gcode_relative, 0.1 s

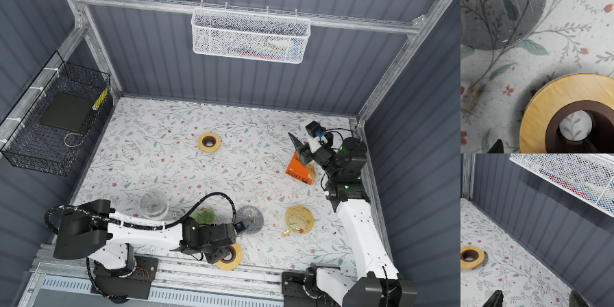R 376 -198 331, 81 58 -11, 58 -75 31, 51. L 93 3 42, 20 -34 -92, -86 -51 0, 57. Camera -124 -23 956, 54 3 -84, 10 -100 3

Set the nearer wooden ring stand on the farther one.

T1 G91 G1 X0.0 Y0.0 Z0.0 A0.0 B0.0 C0.0 S52.0
T2 G91 G1 X0.0 Y-0.4 Z-1.0 A0.0 B0.0 C0.0 S56.6
